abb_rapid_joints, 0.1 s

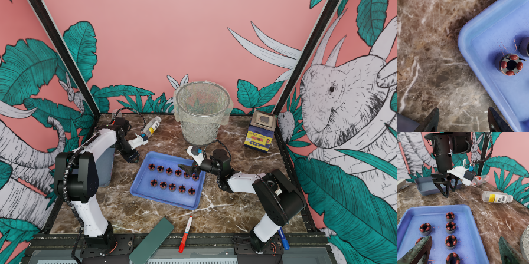R joints 34 95 37 47 -31 -10, 319 6 166, 42 89 -17, 91 -42 6, 80. L joints -6 108 81 -56 9 44, 376 266 77, 12 -16 -98, -73 -68 2, 54. Camera -125 -23 900, 63 -4 -77, -1 -100 4
T_ROB_R: MoveAbsJ [34.1,94.5,36.7,46.7,-31.2,-9.5], vmax, fine, tool0;
T_ROB_R: g_MoveTo 79.6;
T_ROB_L: MoveAbsJ [-6.1,107.5,81.1,-56.0,8.6,44.3], vmax, fine, tool0;
T_ROB_L: g_MoveTo 54.1;

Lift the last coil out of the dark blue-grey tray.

T_ROB_R: g_MoveTo 80.3;
T_ROB_L: MoveAbsJ [-0.7,110.2,86.3,-60.5,8.2,48.5], vmax, fine, tool0;
T_ROB_L: g_MoveTo 54.4;
